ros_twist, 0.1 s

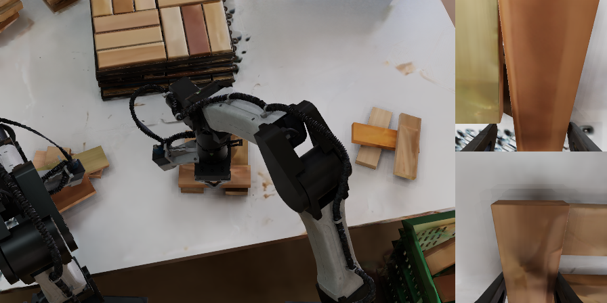R 289 13 33, 0 -2 -100, 100 2 0, 45. L 207 355 33, 16 3 -99, -82 -55 -15, 69. Camera -297 -30 1112, 51 1 -86, 3 -100 0

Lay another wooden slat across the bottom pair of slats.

right_twist: {linear: {x: 0.000, y: 0.000, z: 0.000}, angular: {x: 0.00, y: 0.00, z: 0.00}}
right_gripper: {position: 0.000}
left_twist: {linear: {x: 0.000, y: 0.000, z: 0.000}, angular: {x: 0.00, y: 0.00, z: 0.00}}
left_gripper: {position: 0.070}
